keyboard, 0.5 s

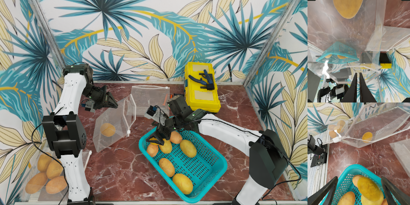R 9 707 406, -76 64 5, 23 20 95, 92. L -159 663 514, 65 76 4, -4 -1 100, 4. Camera 875, 2 78 63, 100 -3 0

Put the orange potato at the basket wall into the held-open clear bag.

R> d70 f23 s77 k23 e32 l13 L> a2 x4
